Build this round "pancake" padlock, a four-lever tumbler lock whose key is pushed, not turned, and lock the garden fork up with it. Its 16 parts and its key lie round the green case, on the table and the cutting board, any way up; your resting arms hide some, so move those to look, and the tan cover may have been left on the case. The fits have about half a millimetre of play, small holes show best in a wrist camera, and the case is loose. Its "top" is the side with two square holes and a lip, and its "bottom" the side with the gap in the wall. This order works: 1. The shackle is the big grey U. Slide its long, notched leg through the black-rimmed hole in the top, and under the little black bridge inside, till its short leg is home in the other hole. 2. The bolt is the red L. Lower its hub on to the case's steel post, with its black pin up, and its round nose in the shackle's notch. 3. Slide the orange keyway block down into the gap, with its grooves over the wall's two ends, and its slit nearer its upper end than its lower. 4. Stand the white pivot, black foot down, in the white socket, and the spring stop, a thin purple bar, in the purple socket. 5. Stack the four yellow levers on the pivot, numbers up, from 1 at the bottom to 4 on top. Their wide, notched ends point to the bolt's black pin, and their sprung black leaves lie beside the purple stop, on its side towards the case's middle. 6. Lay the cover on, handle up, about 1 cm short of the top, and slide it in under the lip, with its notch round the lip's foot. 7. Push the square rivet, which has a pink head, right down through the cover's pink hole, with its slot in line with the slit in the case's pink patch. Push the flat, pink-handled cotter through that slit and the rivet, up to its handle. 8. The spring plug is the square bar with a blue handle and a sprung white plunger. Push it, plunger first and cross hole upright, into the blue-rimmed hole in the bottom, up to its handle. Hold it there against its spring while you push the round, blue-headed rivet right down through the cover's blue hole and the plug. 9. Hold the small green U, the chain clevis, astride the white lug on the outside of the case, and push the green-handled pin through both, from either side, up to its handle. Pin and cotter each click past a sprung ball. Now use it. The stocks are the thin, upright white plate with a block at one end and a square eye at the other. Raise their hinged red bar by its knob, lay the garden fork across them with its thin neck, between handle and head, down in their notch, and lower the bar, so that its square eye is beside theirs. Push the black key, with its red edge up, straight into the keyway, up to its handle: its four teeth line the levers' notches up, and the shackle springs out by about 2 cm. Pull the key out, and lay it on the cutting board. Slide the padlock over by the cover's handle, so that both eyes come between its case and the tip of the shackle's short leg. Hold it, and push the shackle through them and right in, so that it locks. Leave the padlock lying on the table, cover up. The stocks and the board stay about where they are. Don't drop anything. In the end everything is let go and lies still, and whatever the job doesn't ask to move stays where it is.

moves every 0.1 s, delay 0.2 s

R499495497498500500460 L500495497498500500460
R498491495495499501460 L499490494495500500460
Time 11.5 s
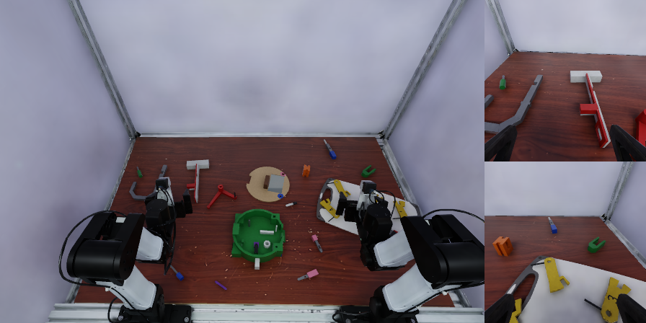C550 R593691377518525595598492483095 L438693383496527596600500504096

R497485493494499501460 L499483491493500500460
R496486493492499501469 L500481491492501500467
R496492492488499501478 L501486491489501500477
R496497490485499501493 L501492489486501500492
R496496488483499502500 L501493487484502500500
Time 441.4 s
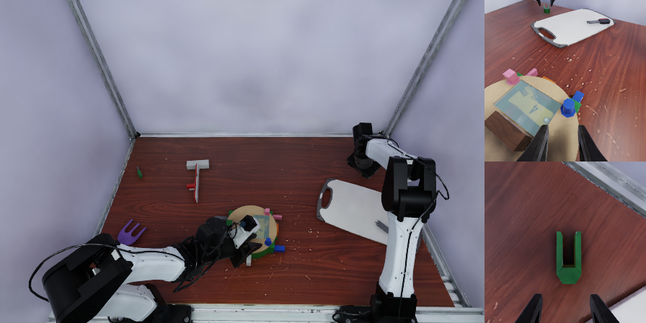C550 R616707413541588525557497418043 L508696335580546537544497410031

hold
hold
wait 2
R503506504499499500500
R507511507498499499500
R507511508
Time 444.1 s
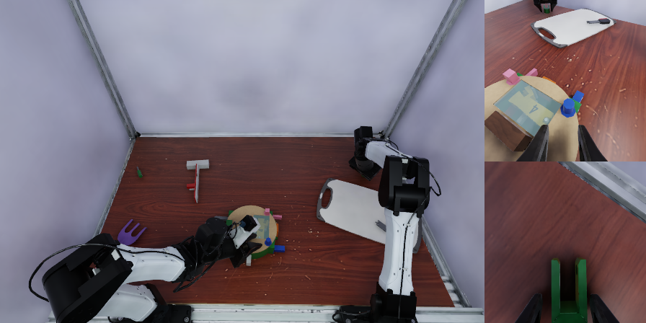C550 R622715417543587522557493418043 L508696335580546537544497410031

R500501499500500500460
R500501499500500500474
R500501499500500501474
R500501499500500501474
hold
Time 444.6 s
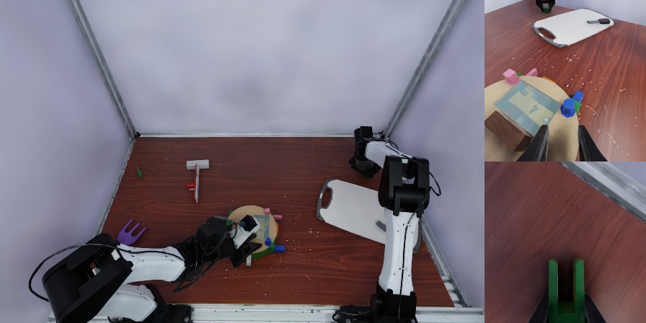C550 R622715417544587523557493418027 L508696335580546537544497410031

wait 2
R498501499
R498501499
R498501498
R499501498
R499501498
R498501497
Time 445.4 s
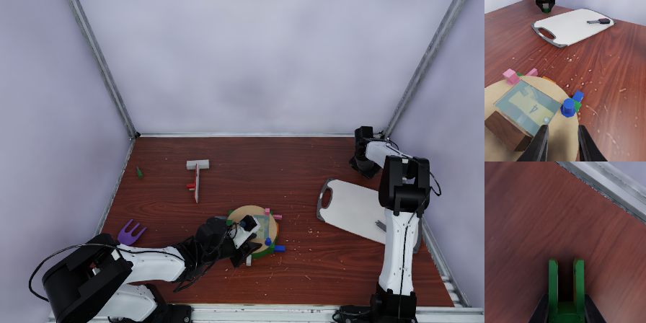C550 R622715417543587523557494418027 L508696335580546537544497410031

R499501497
R499501497
R499501498
R499501498
R497489498 L499494505501498499500
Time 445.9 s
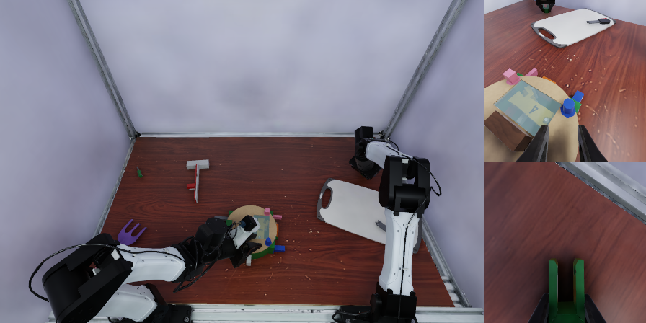C550 R622715417543587524557494418027 L508696335580546537544497410031

R496477498 L498489509502497498500
R486465499501499500490 L495483516502494498500
R476455500502498500490 L492478523503491497500
R471446504506497500490 L492473529503489496500
R462443509509496500490 L489473535503487496500
R458443511511497500490 L486475539502485497500
R457447510511497500490 L482475541502484498500
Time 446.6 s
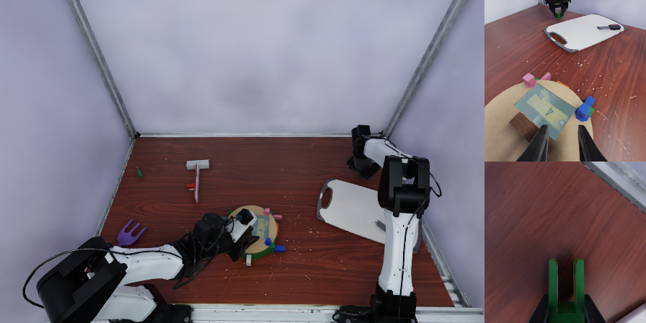C550 R615711413540589519560490421027 L506692342577544546552498414031

R469456509510499499490 L487479531501488498500
R469459507510499500490 L485481531501488498500
R468459505510499500490 L481484532500486498500
R462457503511499500490 L477482539500484498500
R468460503510499500490 L483485531500487498500
